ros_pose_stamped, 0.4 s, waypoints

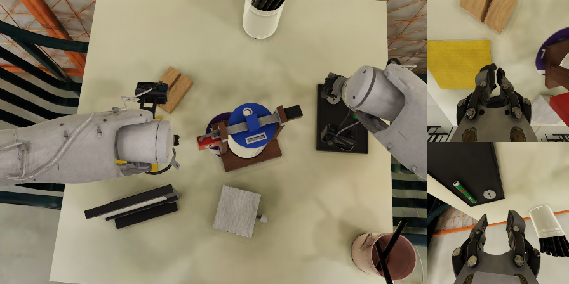R 555 -288 87, 38 1 -93, 23 97 11, 42. L 421 114 42, 26 0 -96, 2 -100 0, 0. Camera 215 -20 915, 23 2 -97, 7 -100 0
right_pose: {position: {x: 0.5548, y: -0.2879, z: 0.0872}, orientation: {x: 0.125, y: 0.973, z: 0.030, w: 0.189}}
right_gripper: {position: 0.0423}
left_pose: {position: {x: 0.4207, y: 0.1145, z: 0.0418}, orientation: {x: -0.991, y: -0.010, z: -0.132, w: 0.001}}
left_gripper: {position: 0.0000}

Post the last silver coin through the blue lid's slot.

right_pose: {position: {x: 0.5568, y: -0.3033, z: 0.0449}, orientation: {x: 0.153, y: 0.966, z: -0.031, w: 0.205}}
right_gripper: {position: 0.0430}
